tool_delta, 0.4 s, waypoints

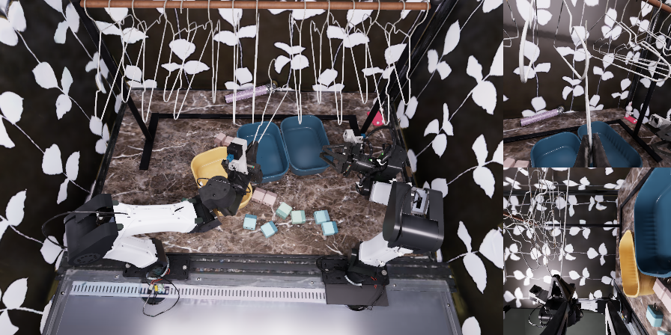R 225 746 475, -93 -1 36, -2 100 -2, 35. L 7 650 435, 37 -11 92, 91 -14 -38, 4. Camera 961, 0 87 49, 100 0 0

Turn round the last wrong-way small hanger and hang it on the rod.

R500500500500500500501 L604561554540525527496
